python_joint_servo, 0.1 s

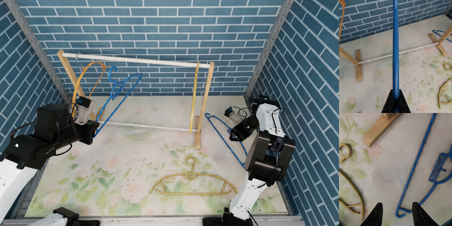R joints -20 109 93 -74 -19 -62, 355 -384 138, 13 30 -95, 67 -73 -14, 41. L joints -20 60 75 -51 2 1, 283 193 331, 75 -32 -58, -39 -92 1, 7. Camera -135 -65 881, 65 -1 -76, -1 -100 1
right.servo_j([-0.354, 1.909, 1.625, -1.288, -0.330, -1.084])
right.gripper.move(0.041)
left.servo_j([-0.351, 1.055, 1.310, -0.886, 0.040, 0.014])
left.gripper.move(0.007)

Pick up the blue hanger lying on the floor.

right.servo_j([-0.357, 2.045, 1.739, -1.281, -0.147, -0.882])
right.gripper.move(0.042)
left.servo_j([-0.418, 1.156, 1.469, -0.946, -0.232, -0.173])
left.gripper.move(0.000)
